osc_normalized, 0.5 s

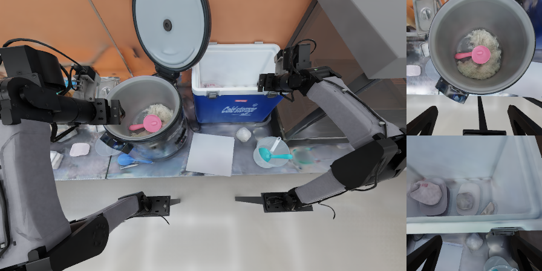R 481 -243 397, 65 -2 -76, -5 -100 -2, 91. L 278 358 494, 47 2 -88, 2 -100 -1, 92. Camera 30 67 882, 40 -2 -92, -3 -100 1

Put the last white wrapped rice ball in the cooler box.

[-0.311, 0.147, -0.308, -0.039, -0.012, -0.263, -0.99, 0.000, 0.000, 0.000, 0.000, 0.000, 0.000, -1.00]
